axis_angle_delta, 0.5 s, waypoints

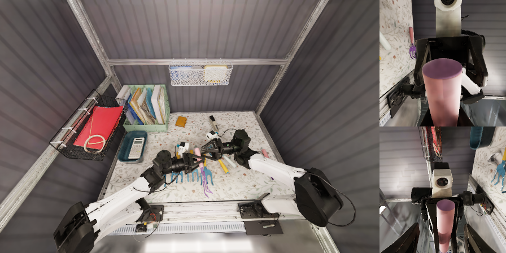R 228 -12 252, -13 99 -2, -6 -3 -100, 56. L 184 1 247, 20 -98 -7, 4 -7 100, 22. Camera -50 59 796, 63 -1 -78, -2 -100 -1

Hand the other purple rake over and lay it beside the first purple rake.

right position: -0.1 3.6 -0.8; rotation: -0.70 -0.04 -0.71 3.2; gripper: 5.2
left position: 0.3 0.1 0.4; rotation: -0.72 -0.70 0.00 0.9; gripper: 0.4
